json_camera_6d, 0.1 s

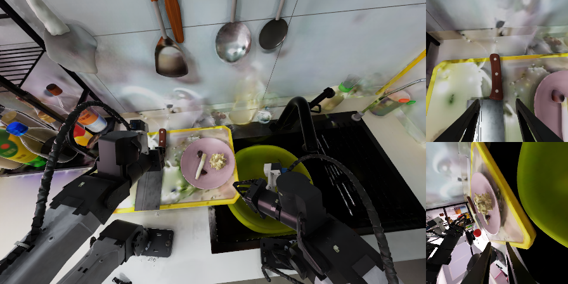R 76 135 456, -62 -13 77, 48 72 50, 24. L -196 30 510, 3 -28 96, 100 -5 -4, 58. Camera 551, -4 -47 -88
{"right": {"position": [0.076, 0.135, 0.456], "rotation": [0.622, -0.682, 0.385, 0.479, 0.720, 0.502], "gripper": 0.024}, "left": {"position": [-0.196, 0.030, 0.510], "rotation": [-0.060, -0.960, -0.275, 0.998, -0.051, -0.041], "gripper": 0.058}}

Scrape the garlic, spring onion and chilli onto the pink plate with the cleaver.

{"right": {"position": [0.073, 0.118, 0.445], "rotation": [0.622, -0.704, 0.344, 0.466, 0.685, 0.560], "gripper": 0.024}, "left": {"position": [-0.195, 0.031, 0.509], "rotation": [-0.062, -0.962, -0.267, 0.998, -0.053, -0.038], "gripper": 0.058}}
